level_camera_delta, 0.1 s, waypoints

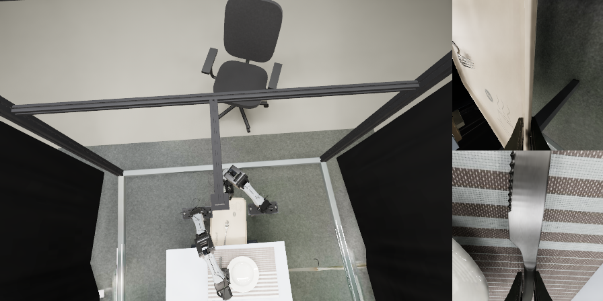R -32 1728 -237, -2 99 13, -99 -1 -12, 13. L 28 1868 245, 5 72 -69, -2 70 72, 8. Camera 1758, 0 95 32, 100 0 0

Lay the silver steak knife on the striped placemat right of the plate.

R498507500504504500494 L499499499499499501493
